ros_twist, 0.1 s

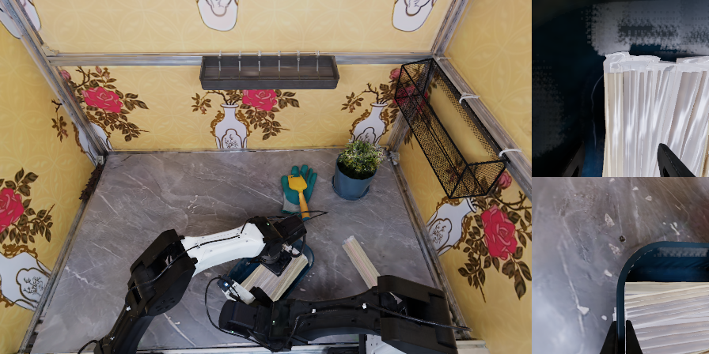R 142 11 57, 56 35 -75, 69 -70 18, 5. L 271 -67 26, 23 -4 -97, -61 -79 -12, 63. Camera -114 -39 882, 64 -2 -77, -3 -100 0

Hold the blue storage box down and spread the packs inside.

right_twist: {linear: {x: 0.004, y: -0.002, z: 0.000}, angular: {x: 0.00, y: 0.00, z: 0.00}}
right_gripper: {position: 0.000}
left_twist: {linear: {x: -0.038, y: -0.019, z: -0.036}, angular: {x: -0.04, y: 0.21, z: -0.06}}
left_gripper: {position: 0.056}
